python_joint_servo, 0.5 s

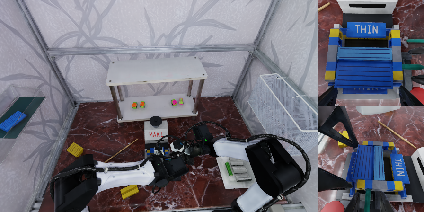R joints 21 92 41 -7 -52 -56, 249 -64 92, 0 85 -52, 100 2 3, 25. L joints -69 102 66 -40 -33 -68, 208 3 86, 57 0 -82, 2 -100 2, 85. Camera -116 22 828, 70 -4 -72, -6 -100 0
right.servo_j([0.366, 1.603, 0.716, -0.128, -0.907, -0.969])
right.gripper.move(0.025)
left.servo_j([-1.201, 1.772, 1.154, -0.706, -0.576, -1.182])
left.gripper.move(0.085)

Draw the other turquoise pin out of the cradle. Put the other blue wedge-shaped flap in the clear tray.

right.servo_j([0.364, 1.624, 0.686, -0.089, -0.893, -0.939])
right.gripper.move(0.026)
left.servo_j([-1.196, 1.773, 1.123, -0.682, -0.576, -1.164])
